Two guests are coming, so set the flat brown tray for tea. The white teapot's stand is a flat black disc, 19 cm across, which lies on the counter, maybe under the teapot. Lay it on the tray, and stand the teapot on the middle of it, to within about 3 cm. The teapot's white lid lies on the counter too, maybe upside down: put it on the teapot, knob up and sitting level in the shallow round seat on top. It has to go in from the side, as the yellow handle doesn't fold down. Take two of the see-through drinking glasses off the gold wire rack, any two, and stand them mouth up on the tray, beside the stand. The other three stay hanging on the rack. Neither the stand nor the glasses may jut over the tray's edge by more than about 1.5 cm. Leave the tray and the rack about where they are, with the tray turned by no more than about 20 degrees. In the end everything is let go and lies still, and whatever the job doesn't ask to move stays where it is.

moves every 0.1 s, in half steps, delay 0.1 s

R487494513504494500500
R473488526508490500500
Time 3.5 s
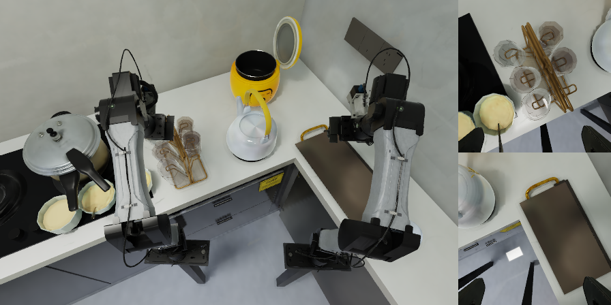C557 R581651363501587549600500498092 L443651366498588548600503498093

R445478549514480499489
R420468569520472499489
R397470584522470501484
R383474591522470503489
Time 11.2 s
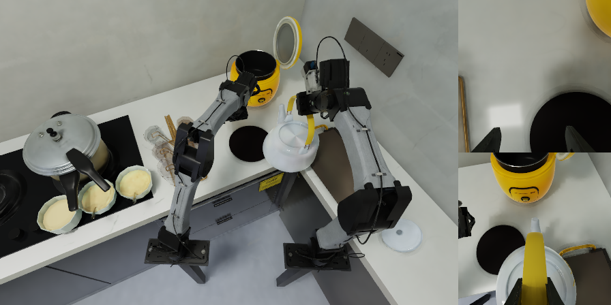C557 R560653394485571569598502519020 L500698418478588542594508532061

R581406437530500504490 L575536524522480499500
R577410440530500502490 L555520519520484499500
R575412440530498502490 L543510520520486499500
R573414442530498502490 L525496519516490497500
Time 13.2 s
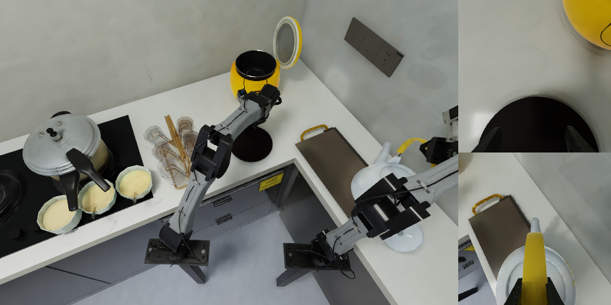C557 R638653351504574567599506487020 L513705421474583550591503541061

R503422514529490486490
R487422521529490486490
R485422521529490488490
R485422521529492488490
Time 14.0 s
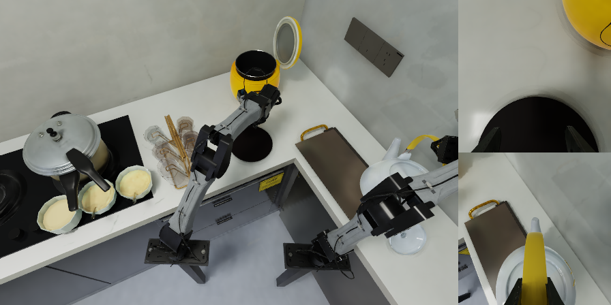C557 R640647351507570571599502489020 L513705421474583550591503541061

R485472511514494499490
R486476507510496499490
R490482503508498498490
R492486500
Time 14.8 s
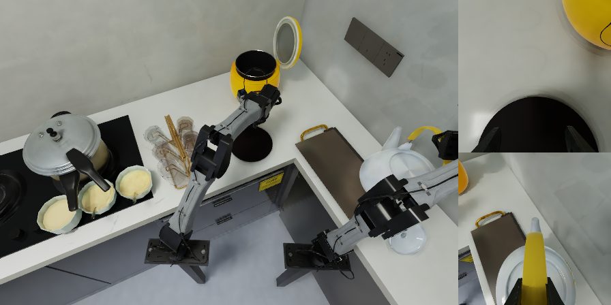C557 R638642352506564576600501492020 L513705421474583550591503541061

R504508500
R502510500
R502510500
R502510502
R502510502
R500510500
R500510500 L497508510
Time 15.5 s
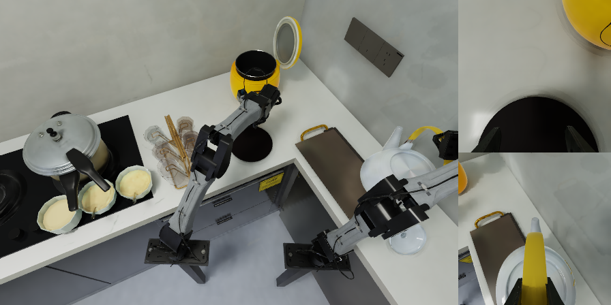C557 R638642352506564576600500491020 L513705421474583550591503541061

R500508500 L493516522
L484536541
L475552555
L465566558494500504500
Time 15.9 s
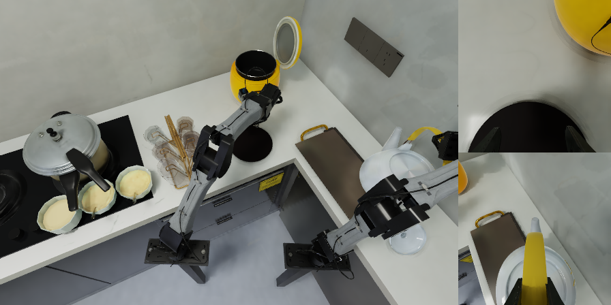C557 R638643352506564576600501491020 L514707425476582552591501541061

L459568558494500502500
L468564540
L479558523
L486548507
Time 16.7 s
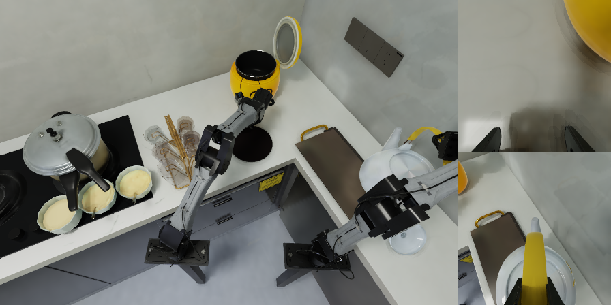C557 R638643352506564576600501491020 L510724433475582551591502542061

L507498450
L514498435
L522498429
L526500426
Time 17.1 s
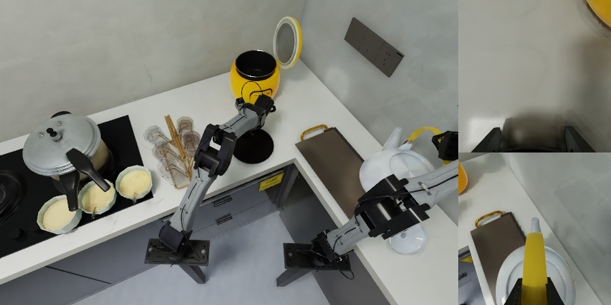C557 R638643352506564576600501491020 L512724426473582551591504541061

L526500426
L524502427
L524504427494500496500
L518506433494500496500
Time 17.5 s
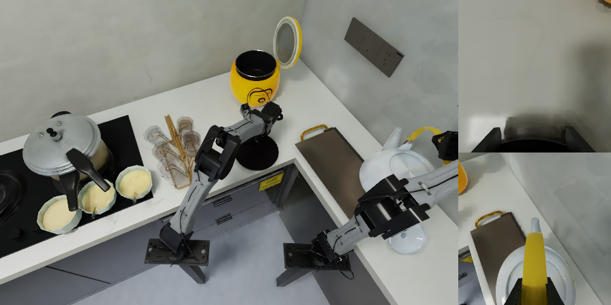C557 R638643352506564576600501491020 L517723417473581552591504541061

L515506441494500496500
L507508456494498498500
L502508468494498498500
L497490476494500498500
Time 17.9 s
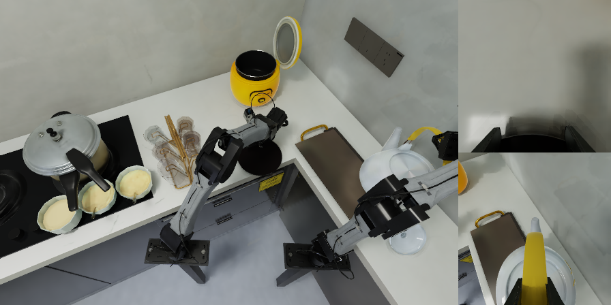C557 R638643352506564576600501491020 L519722413474581553591503541061

L493472480492500498500
L497438478496508504500
L505404480502516506500
L516386471513532515500
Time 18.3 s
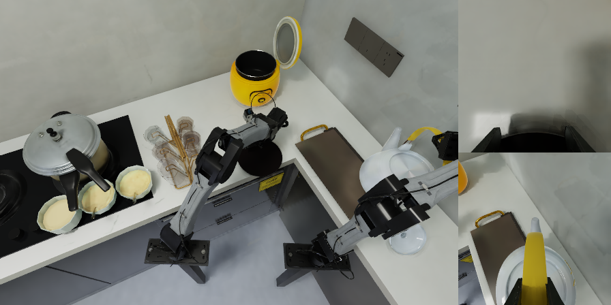C557 R638643352506564576600501491020 L518720410471582549591509539061

L524374465523544525500
L515392451526552539500
L503420442523552551500
L489452439517550561500
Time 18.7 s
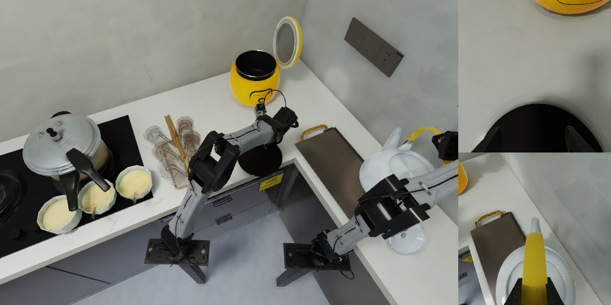C557 R638643352506564576600501491020 L526704404479572566598514517061

L485466441518548565500
L485476441518546567495
L487482439518544567495
L488488435518544569500
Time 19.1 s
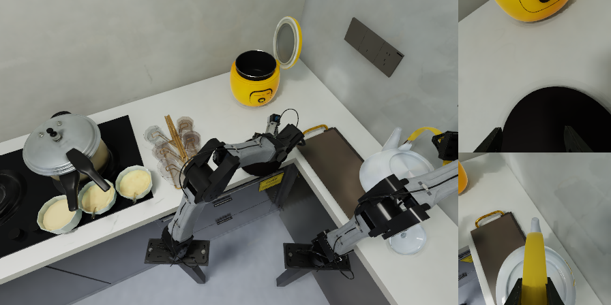C557 R638643352506564576600501491020 L528703394480559578592539494056

L490492432518542571500
L492490426520540571500
L494490422522538571500
L493486412526538571500
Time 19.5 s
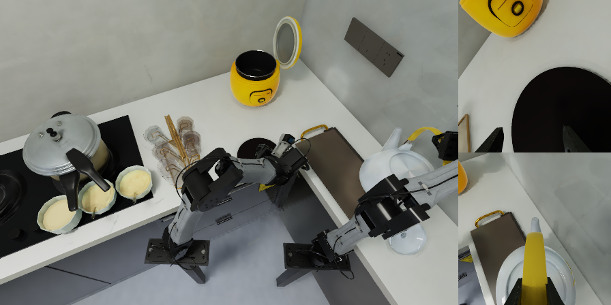C557 R638643352506565576600501491020 L532706382486544589573565479056

L493484406530536570500
L484488399530532572500
L476496395530530576500
L465512404528524577500
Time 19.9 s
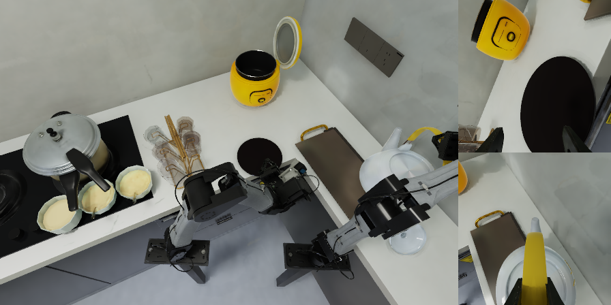C557 R638643352506565576600501491020 L536706365498526597547585478056

L455526414526520579500
L448536435520512577500
L443552449515508579500
L448546465512504565500
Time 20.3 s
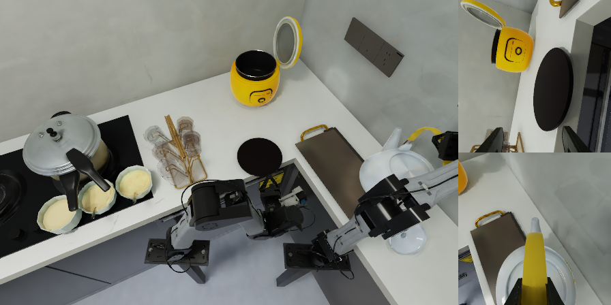C557 R638643352506565576600501491020 L534710353505514599518597486056

L454534475509502552500
L463522486506500538500
L470512494503498524500
L474508497503496516500
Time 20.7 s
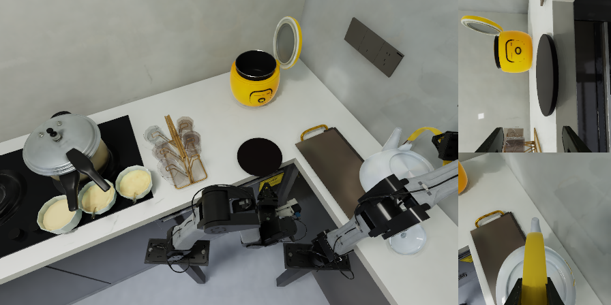C557 R638643352506565576600501491020 L531713350505511599502599489056

L476508497501498512500
L478508497501498512500
L478510497501498510500
L484506499500498508500
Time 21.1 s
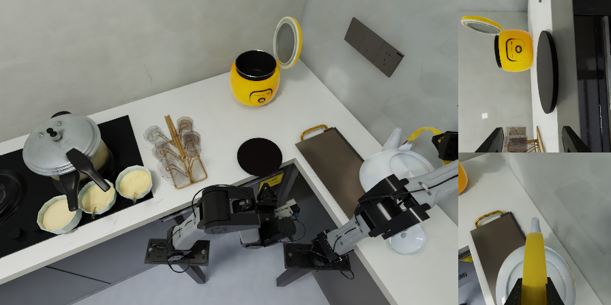C557 R638643352506565576600501491020 L529714350504510599499599490056

L490504499
L494502500
hold
hold
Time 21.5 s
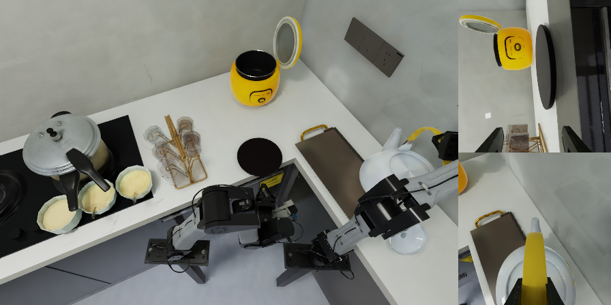C557 R638643352506565576600501491020 L528715349503510599496599490056

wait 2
L503508514500498498500
L505518526500494498500
L511536547500490502500
L516544565498486502500
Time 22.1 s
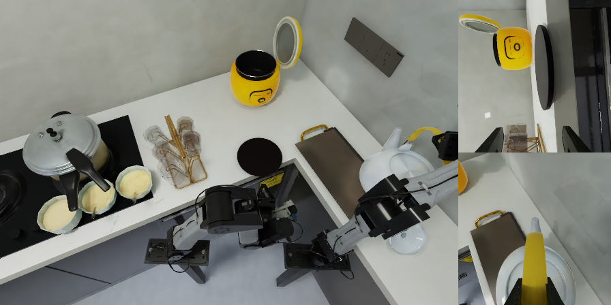C557 R638643352506565576600501491020 L528717351501510600497599490056

L517530553498490502500
L517524551498494500500
L521520551498496496500
L517522551
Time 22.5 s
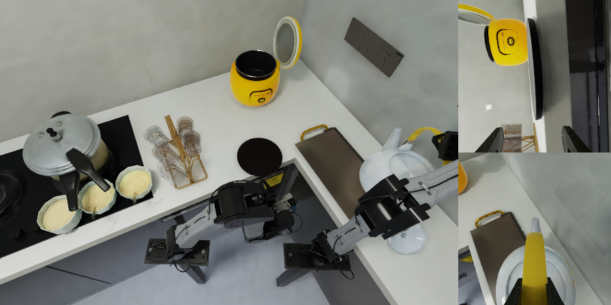C557 R638643352506565576600501491020 L529722359494509599497599490056

L513516549
L514508543498502498500
L514504541
L514504535
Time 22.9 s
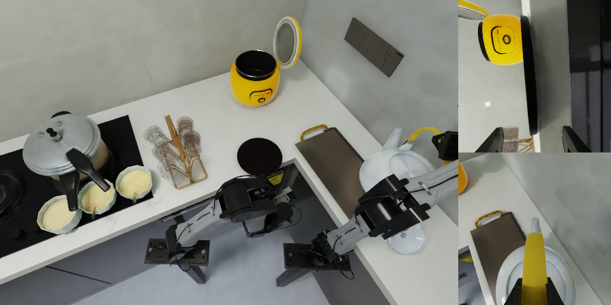C557 R638643352506565576600501491020 L529724365492510599497599490056

L514502533
L514504531
L514502531
L514502531
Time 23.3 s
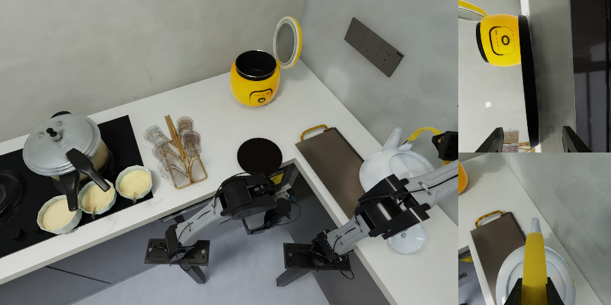C557 R638643352506565576600501491020 L529724367492510599496599490056

L514502529
L513502523
L513502517
L513500515
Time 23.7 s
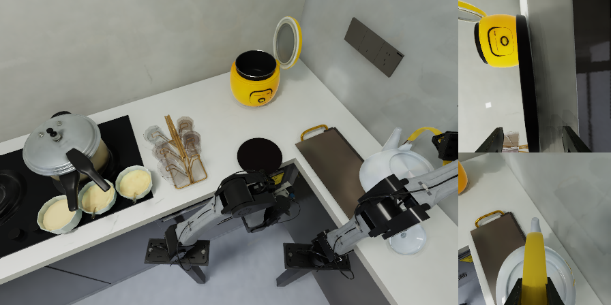C557 R638643352506565576600501491020 L529724369492510599495599489056

L513500515
L513500515
L511500511
L506502506
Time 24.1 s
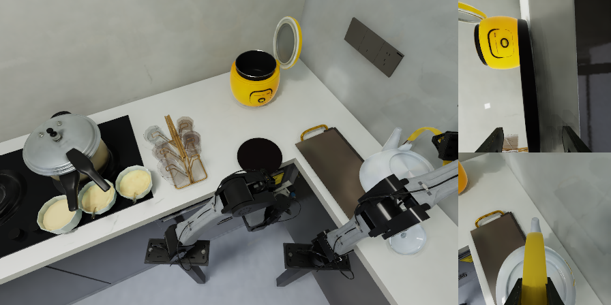C557 R638643352506565576600501491020 L530724371493511599497599489056

L504502504
L500500502
hold
hold
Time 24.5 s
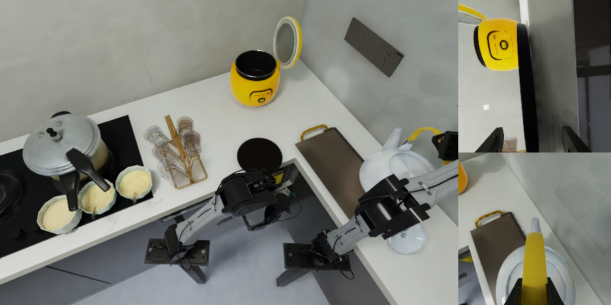C557 R638643352506565576600501491020 L530725371494511599497599489056

hold
L500498500500498500460
L500498500500498500460
L500498500500498500466
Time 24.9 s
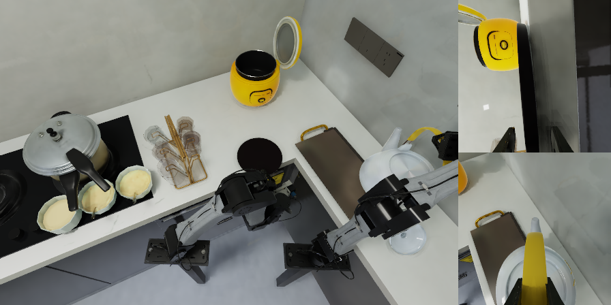C557 R638643352506565576600501491020 L530725371494511599497599489017

L498498500500498500483
L496504498500500502489
L496504498498500502489
L496504498498502504489
L498486498
L496468498
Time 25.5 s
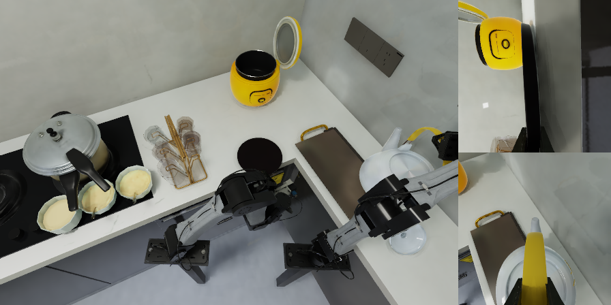C557 R638643352506565576600501491020 L531724372493510599499599490012

L496434498
L498408498
L516394505502510494490
L533392512499518488491
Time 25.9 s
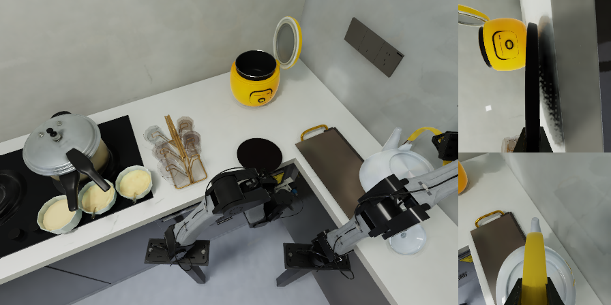C557 R638643352506565576600501491020 L530718371494513599492599486010

L563388524499532482491
L586382535499546476491
L609388546499558478491
L625390553501568480491
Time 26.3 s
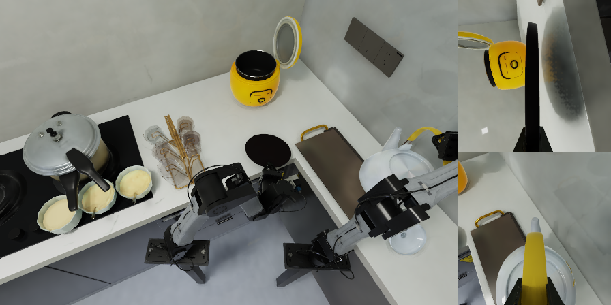C557 R638643352506565576600501491020 L537711374511521597488597480010

L641392554505574480491
L651392552509580479491
L660398539513582479491
L664416527513584479491
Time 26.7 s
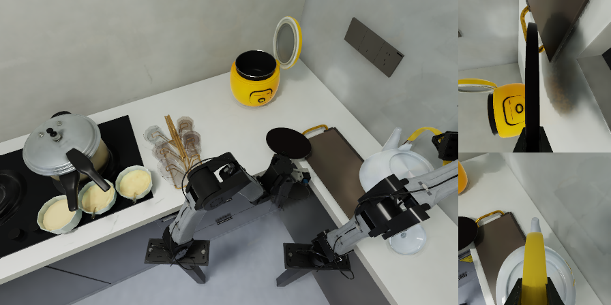C557 R638643352506565576600501491020 L556704385547526584485596479010

L655450505513584485491
L646466492513582485491
L625468481513574483491
L609462478515566481491
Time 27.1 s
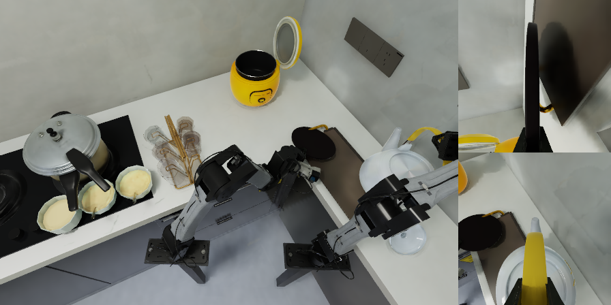C557 R638643352506565576600501491020 L575710387574528561479596482010

L585458477513554483491
L569462478513544485491
L547460481511530485491
L533456488509520487491
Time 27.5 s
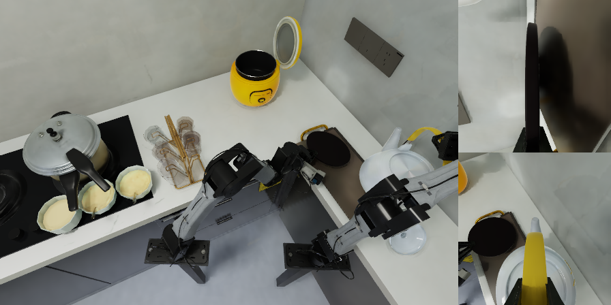C557 R638643352506565576600501491020 L583712385586525545478597487010

L526456493509514487491
L524454497509510487491
L522454499509508487491
L522454499509508487491
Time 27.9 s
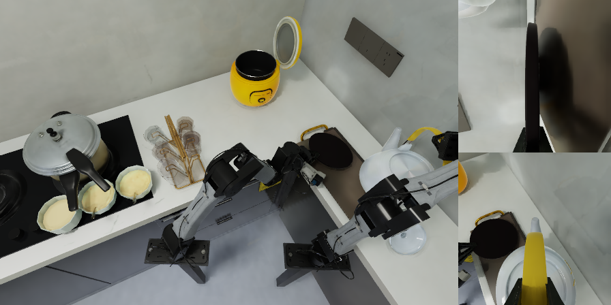C557 R638643352506565576600501491020 L584712384587525542478597488010

L520456499509506487491
L516456501509504489491
L510458503508502492491
L508466504506500492491
